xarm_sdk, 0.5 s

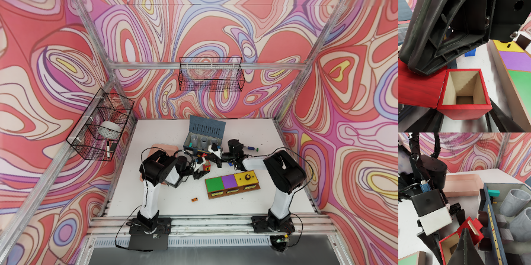R 328 16 102, 16 93 -32, 98 -18 -2, 0. L 305 19 25, 32 -89 -31, -94 -34 -1, 56. Camera -121 64 886, 64 -1 -77, -1 -100 0
right.set_servo_cartesian([328.4, 15.6, 101.9, -175.7, -71.5, 75.7])
right.set_gripper_position(0)
left.set_servo_cartesian([304.8, 18.9, 25.0, -178.8, -72.0, -71.4])
left.set_gripper_position(529)

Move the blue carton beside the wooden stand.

right.set_servo_cartesian([305.3, -93.6, 105.5, -167.6, -55.4, 46.2])
right.set_gripper_position(228)
left.set_servo_cartesian([296.5, 32.5, 31.7, -181.3, -71.3, -69.6])
left.set_gripper_position(531)
